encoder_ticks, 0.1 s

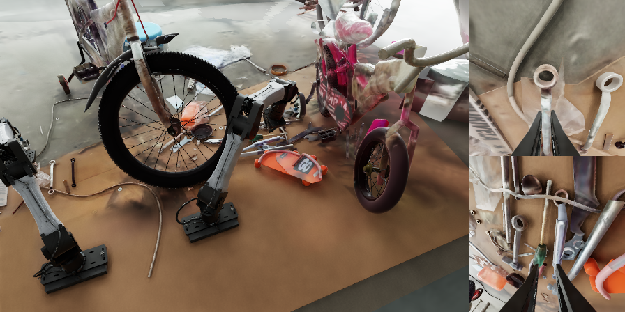R joints -57 134 122 -74 -14 33, 293 -608 89, 25 6 -97, -97 -1 -25, 27. L joints 18 150 138 -78 0 20, 479 381 15, 0 0 -100, -4 -100 0, 14. Camera -598 -82 989, 64 -26 -73, -37 -93 0
1399,3568,3442,1211,1891,2419,27,2249,3759,3620,1163,2048,2270,14

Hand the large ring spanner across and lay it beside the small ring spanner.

1417,3650,3524,1222,1914,2519,26,2249,3770,3624,1162,2049,2272,0
